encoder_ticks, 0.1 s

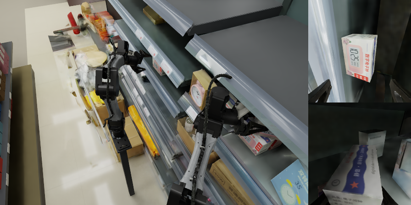R joints 42 102 108 -16 75 11, 425 -146 270, 84 -55 -4, -55 -84 -2, 60. L joints 61 83 68 -27 50 -55, 295 576 81, 90 4 -43, 43 2 90, 92. Camera -91 -382 823, 28 62 -73, 91 -41 0
2523,3206,3273,1864,2902,2171,60,2738,2993,2822,1738,2617,1421,92

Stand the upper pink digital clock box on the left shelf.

2525,3204,3273,1896,2894,2150,36,2737,2973,2801,1745,2623,1420,93
